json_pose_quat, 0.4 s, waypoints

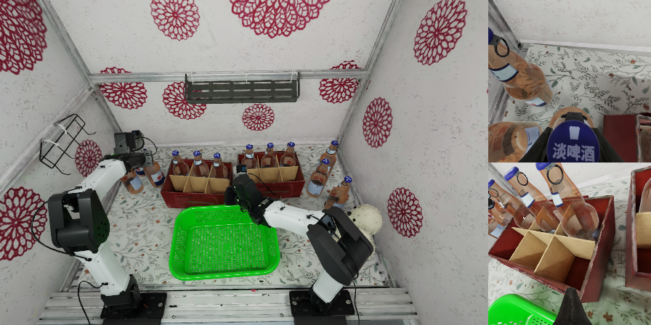R 362 0 160, 70 50 -51, 31 -85 -43, 0. L 517 361 182, 72 8 -69, 11 -99 0, 39. Camera -128 -63 865, 67 0 -74, -1 -100 -1
{"right": {"position": [0.362, 0.000, 0.160], "rotation": [0.269, -0.867, -0.047, -0.418], "gripper": 0.000}, "left": {"position": [0.517, 0.361, 0.182], "rotation": [0.022, -0.918, -0.051, -0.394], "gripper": 0.039}}

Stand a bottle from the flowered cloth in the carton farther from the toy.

{"right": {"rotation": [0.269, -0.866, -0.047, -0.418]}, "left": {"position": [0.516, 0.361, 0.277], "rotation": [0.026, -0.888, -0.053, -0.457], "gripper": 0.000}}
